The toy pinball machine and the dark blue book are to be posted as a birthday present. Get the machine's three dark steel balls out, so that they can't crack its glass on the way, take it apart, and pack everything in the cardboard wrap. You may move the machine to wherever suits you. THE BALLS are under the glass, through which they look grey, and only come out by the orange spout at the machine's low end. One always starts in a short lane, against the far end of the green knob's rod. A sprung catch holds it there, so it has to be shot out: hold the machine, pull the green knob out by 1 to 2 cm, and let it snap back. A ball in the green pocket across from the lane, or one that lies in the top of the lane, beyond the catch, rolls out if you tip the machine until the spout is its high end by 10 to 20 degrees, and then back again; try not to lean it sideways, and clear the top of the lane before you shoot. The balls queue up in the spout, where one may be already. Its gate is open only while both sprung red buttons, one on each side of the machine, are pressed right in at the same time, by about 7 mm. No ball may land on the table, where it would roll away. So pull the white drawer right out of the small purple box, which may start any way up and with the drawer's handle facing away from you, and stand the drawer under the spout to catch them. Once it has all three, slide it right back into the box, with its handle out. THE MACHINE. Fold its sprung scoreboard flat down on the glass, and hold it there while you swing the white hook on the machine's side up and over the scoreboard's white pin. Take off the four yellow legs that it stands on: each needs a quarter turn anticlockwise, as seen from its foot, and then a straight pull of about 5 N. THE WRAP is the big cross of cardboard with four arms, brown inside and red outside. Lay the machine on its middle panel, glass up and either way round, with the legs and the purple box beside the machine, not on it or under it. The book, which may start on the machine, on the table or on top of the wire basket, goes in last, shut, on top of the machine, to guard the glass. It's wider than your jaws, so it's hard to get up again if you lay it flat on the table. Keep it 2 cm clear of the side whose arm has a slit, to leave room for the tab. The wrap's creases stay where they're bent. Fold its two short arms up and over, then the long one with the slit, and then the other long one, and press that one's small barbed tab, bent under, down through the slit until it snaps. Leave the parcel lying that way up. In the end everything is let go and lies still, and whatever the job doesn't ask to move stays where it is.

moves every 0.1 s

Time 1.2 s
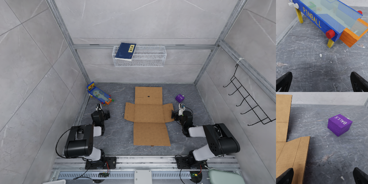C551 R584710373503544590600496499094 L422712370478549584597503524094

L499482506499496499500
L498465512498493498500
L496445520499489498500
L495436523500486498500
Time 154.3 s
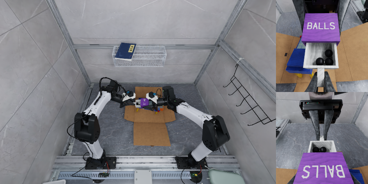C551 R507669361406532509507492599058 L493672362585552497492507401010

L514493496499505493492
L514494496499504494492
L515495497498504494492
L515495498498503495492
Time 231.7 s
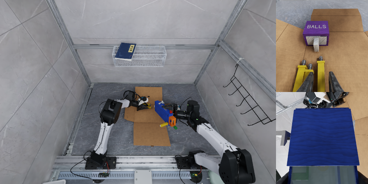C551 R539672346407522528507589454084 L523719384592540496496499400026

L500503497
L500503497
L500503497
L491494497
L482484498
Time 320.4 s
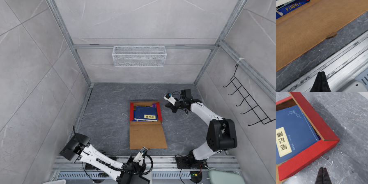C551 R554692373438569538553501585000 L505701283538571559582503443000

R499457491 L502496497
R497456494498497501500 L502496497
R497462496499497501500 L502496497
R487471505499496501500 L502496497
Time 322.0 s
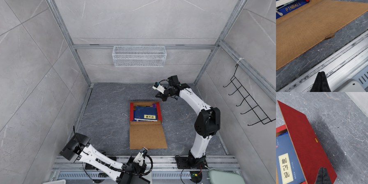C551 R533681386437573528543503590000 L505700282539571559583502444000

R489496501
R490494503
R492493505
R492493506503500501500
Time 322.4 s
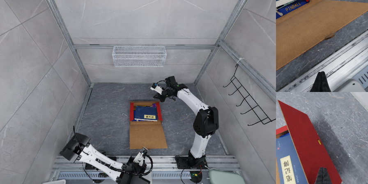C551 R529682385437574526543504590000 L505700282539571559583502444000

R491493506
R492492506503500501500
R495490506503501501500
R497488506503501501500
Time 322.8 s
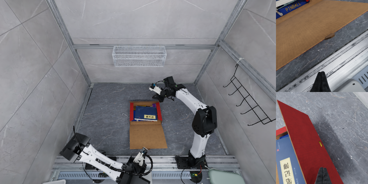C551 R528684386438574525542505591000 L505700282539571559583502444000

R499488506504501501500
R499489505503501501500
R499490504503501501500
R499490504503501501500
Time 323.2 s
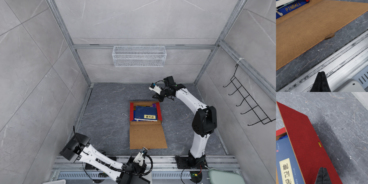C551 R528683386438574526543504590000 L505700282539571559583502444000

R499490504503500501500
R499490504503500501500
R499490503503500501500
R499489503503500501500
R499489503503500501500
R499489503503500501500
R499489503503500501500
R499489503503500501500
R499490503503500501500
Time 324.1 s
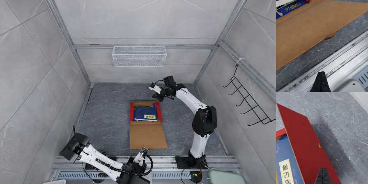C551 R527682387437573527543503590000 L505700282539571559583502444000

R500493502
R500496501
R500496500
R500496500
R500496500
R500496500
R500496500
R500496500
R500496500
R500496500
R501497500
R496503498
R491510496
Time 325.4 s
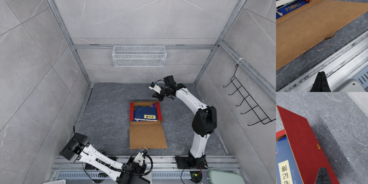C551 R527681387437573528543502590000 L505700282539571559583502444000

R487517493
R487520491
R492516488500502500500
R498512486501503499500
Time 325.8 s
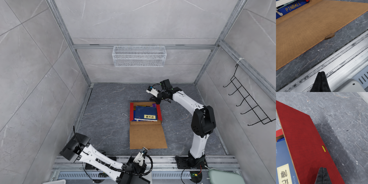C551 R522689384437573527542503591000 L505700282539571559583502444000

R502511481500504499500
R503511479500504498500
R502514478499504498500
R502517478498504498500
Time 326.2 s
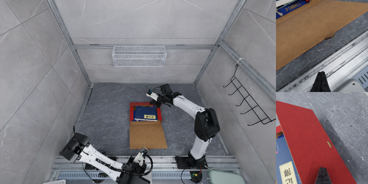C551 R523693379439574530545501589000 L505700282539571559583502444000

R502520480498504498500
R503523479497504497500
R503526480496504497500
R503530480494504496500
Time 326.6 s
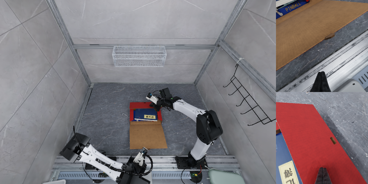C551 R523696376441574533548498588000 L505700282539571559583502444000

R503534481493504496500
R503536483493504495500
R503533485494503496500
R504531487494502496500
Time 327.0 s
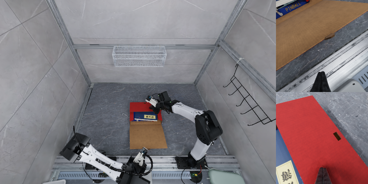C551 R522703373444575535551498586000 L505700282539571559583502444000

R504527488493502497500
R504524489493501497500
R505523489493501496500
R505523489493500496500
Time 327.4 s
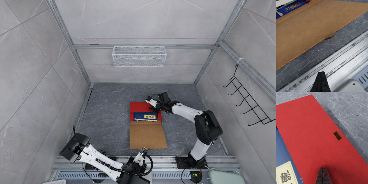C551 R522703373443574536551498586000 L505700282539571559583502444000

R507510487493500496500
R510496486493500496500
R516483487492502499500
R521470489492503501500
R526471500491507509500
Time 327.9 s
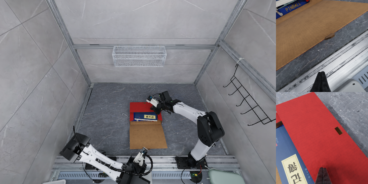C551 R525699371444576533553502585000 L505700282539571559583502444000

R529478510490511515500
R531493513487512519500
R527501512486512521500
R523504512487511523500
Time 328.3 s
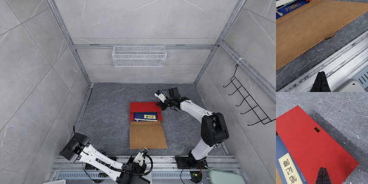C551 R537695378438570536564518575000 L505700282539571559583502444000

R521507514487511524500
R521508516488511524500
R521508517488511525500
R520507516489511524500
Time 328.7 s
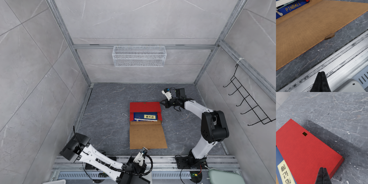C551 R544696383431561539568537563000 L505700282539571559583502444000

R516505514490509522500
R513503512492507519500
R506502506494504513500
R505503504495503511500
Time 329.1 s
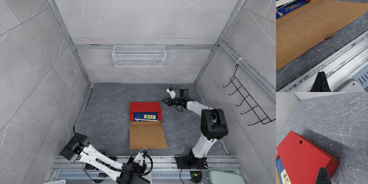C551 R550697389426551543567552553000 L505700282539571559583502444000

R506505503495502510500
R508507503495502510500
R510509503494503509500
R508508502495503508500
